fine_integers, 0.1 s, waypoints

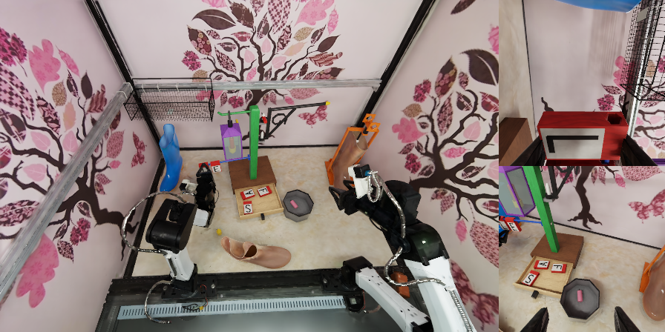R 217 -227 361, 85 35 -39, 38 -93 0, 54. L 445 262 183, 99 16 0, 0 5 100, 65. Camera -137 84 911, 64 -3 -77, -4 -100 0
21709,-22687,36133,-24057,-4710,-15946,5447,44482,26237,18310,10937,13468,12880,6533

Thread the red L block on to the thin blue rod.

21723,-22699,36183,-24045,-4703,-15980,5426,44599,25447,18420,10961,13545,12913,2462
